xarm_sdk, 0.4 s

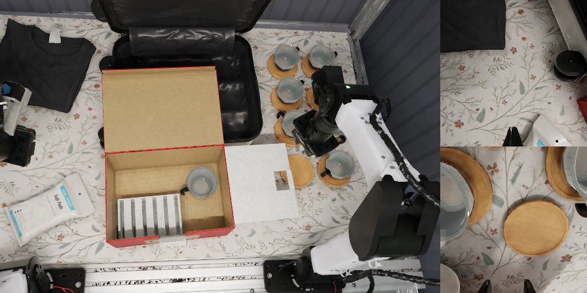R 298 -309 104, 0 0 -100, -88 -48 0, 27. L 292 306 182, 54 -15 -83, -26 -97 1, 0. Camera 1 7 886, 35 -13 -93, -4 -99 12
right.set_servo_cartesian([298.4, -308.9, 103.9, 179.9, 0.3, -61.4])
right.set_gripper_position(246)
left.set_servo_cartesian([291.7, 305.8, 182.1, 179.6, -34.1, -14.9])
left.set_gripper_position(0)

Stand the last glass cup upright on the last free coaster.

right.set_servo_cartesian([275.3, -291.6, 163.7, 179.7, 0.0, -38.4])
left.set_servo_cartesian([291.7, 305.6, 182.1, 179.6, -34.2, -14.9])
